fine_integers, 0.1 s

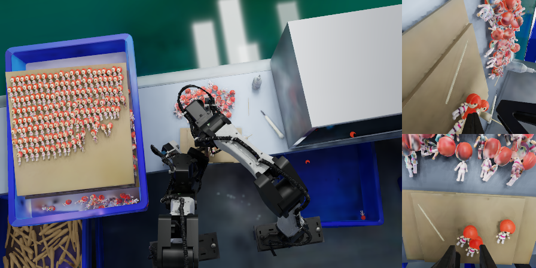R 329 34 63, 14 -1 -99, -10 -100 0, 25. L 302 57 39, 68 -48 -55, 46 -31 83, 0. Camera 29 110 1413, 23 -3 -97, -15 -99 0
32946,3392,6292,31248,-1554,2147,2466,30215,5747,3932,19518,10321,5441,0

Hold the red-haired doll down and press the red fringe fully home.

32618,3144,5195,31228,-1410,1687,2540,29786,5539,3579,19639,10132,5301,0
